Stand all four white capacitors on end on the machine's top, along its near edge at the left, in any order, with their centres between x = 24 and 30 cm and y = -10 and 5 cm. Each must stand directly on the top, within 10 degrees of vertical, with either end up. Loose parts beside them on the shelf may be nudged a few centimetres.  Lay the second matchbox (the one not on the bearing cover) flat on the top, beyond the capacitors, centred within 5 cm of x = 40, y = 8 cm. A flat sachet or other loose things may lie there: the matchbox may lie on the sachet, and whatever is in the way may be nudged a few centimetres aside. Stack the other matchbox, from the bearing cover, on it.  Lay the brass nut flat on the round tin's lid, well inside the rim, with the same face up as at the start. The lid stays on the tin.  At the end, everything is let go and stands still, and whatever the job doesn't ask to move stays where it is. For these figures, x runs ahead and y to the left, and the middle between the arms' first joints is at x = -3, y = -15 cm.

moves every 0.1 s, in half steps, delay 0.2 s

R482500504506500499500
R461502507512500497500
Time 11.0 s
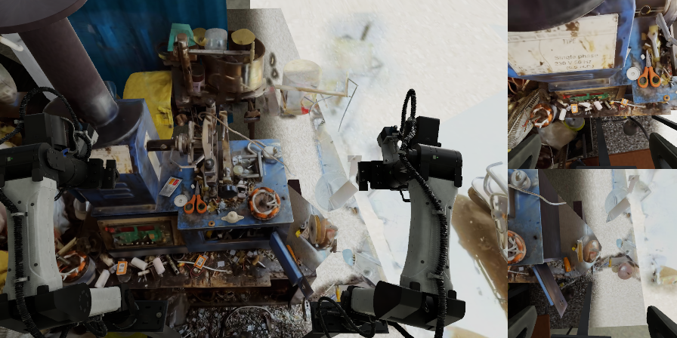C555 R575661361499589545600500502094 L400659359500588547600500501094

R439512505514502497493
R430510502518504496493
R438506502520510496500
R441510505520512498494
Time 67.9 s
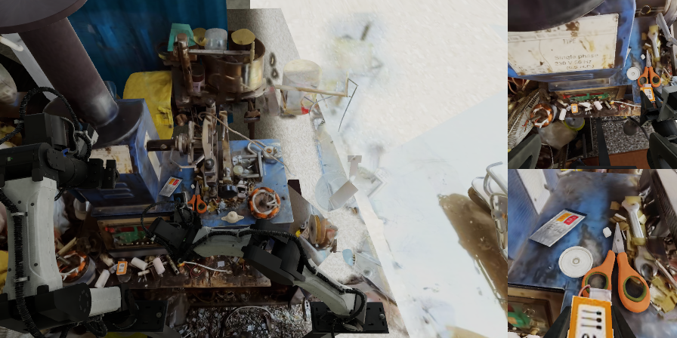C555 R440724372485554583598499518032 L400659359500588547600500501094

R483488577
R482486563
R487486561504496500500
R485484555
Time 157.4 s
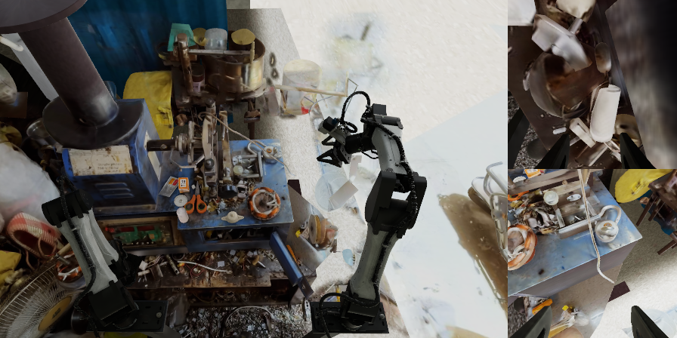C555 R551694409428564527535500594068 L385789340490593534527469591044

L506494503504502496500
L506494503504500496500
L506494503504502496500
L507504511508502497500
L509512517512502497500
L508520521514502499500
L505522529518502502500
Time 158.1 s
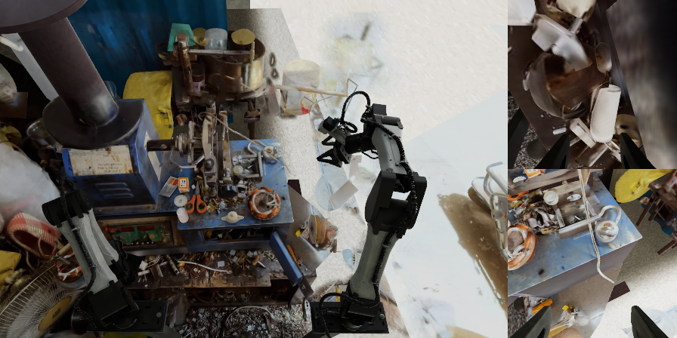C555 R551694409428564527535500594068 L385790340490593535526469591044

L503518534520502502500
L503516538522504504500
L501506534518502502500
L501504532518504502500
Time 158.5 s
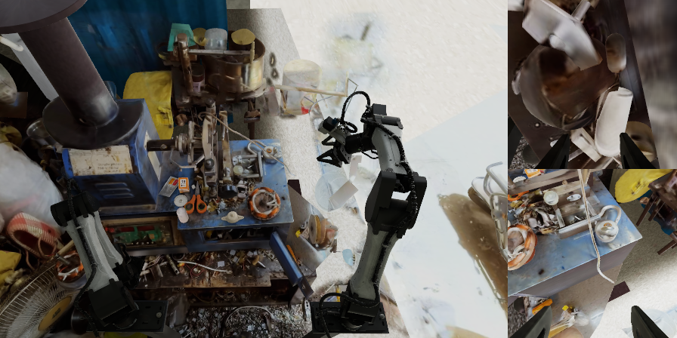C555 R551694409428564527535500594068 L386795341489592537526466590044

L501506530516504501500
L504510524514504501500
L506510519510504501500
L507512515508502501500
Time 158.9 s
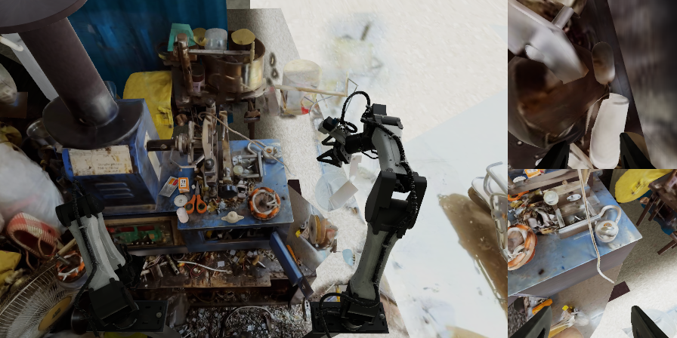C555 R551694409428564527535500594068 L385797345488589544527461588044

L507512511508502501500
L507512511508502501500
L505506509506502501500
L505506509
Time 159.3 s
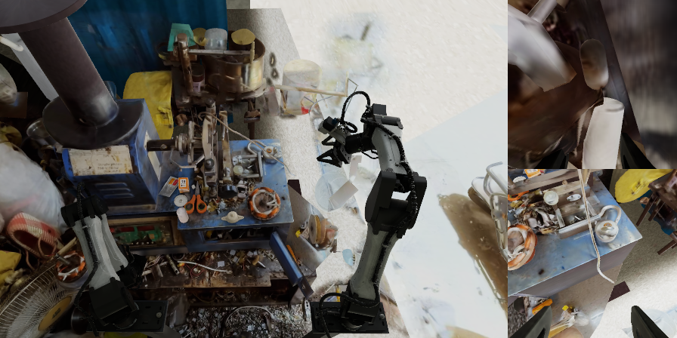C555 R551694409428564527535500594068 L386799346488588547528458586043

L508506505
L508506505
L508506505
L508506505
L508506505
L508506505
L508506505
L508506505
L508506505
L508506505
L508506505
L508506505
L508506505
L508506505
L508506505
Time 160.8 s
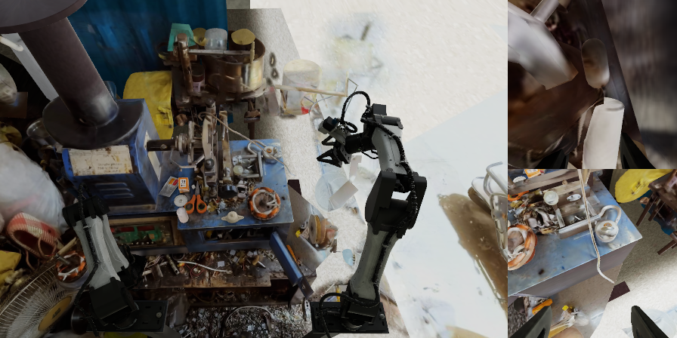C555 R551694409428564527535500594068 L386799346487587547527458586042

L508506505502504498494
L508506505502504498494
L506506505
L506506505
L506506505
L506506503
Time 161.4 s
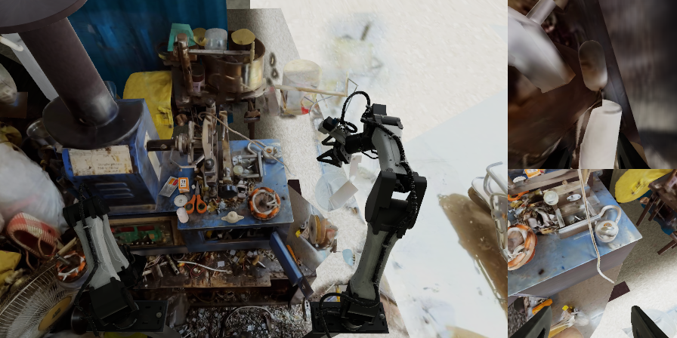C555 R551694409428564527535500594068 L386799347487587547528457586038

L506504503500502498494
L506504503500502498494
L506504501
L509504495
L510504495
L510504495
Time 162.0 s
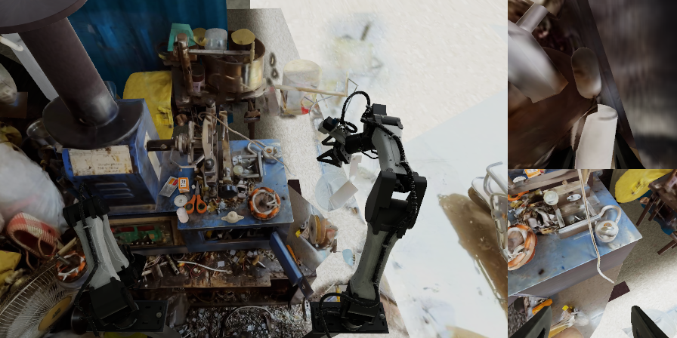C555 R551694409428564527535500594068 L385799348486586549528456586033

L510504495498502498494
L510504495498502498494
L509504495498502498488
L509504495500502498494
L509504495500504498494
L509504495498504498494
